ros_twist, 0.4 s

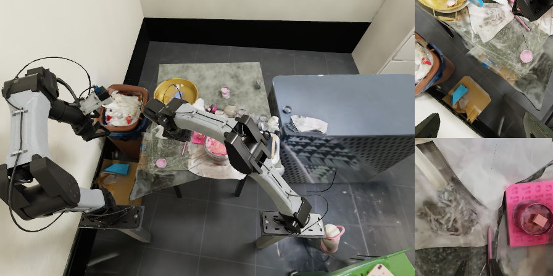R 307 91 53, 34 -5 -94, -16 -99 -1, 21. L 240 328 214, 30 -39 -87, -78 -63 1, 84. Camera -166 -30 821, 52 2 -86, 4 -100 0

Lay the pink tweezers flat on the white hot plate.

right_twist: {linear: {x: 0.000, y: -0.002, z: -0.001}, angular: {x: 0.00, y: 0.01, z: 0.00}}
right_gripper: {position: 0.022}
left_twist: {linear: {x: 0.000, y: 0.000, z: 0.000}, angular: {x: 0.00, y: 0.00, z: 0.00}}
left_gripper: {position: 0.084}
